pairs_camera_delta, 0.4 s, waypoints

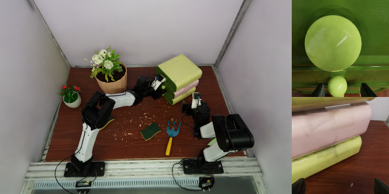R 278 28 974, -1 -60 80, 100 -5 -2, 89. L 104 -53 1002, 78 -18 60, 54 69 -48, 46. Camera 920, -1 -56 -83

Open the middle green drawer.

R: position x=+0 y=+0 z=+0 | L: position x=+0 y=-6 z=+4 rotation rx=+0.2 ry=-0.3 rz=+0.1 grip=-1
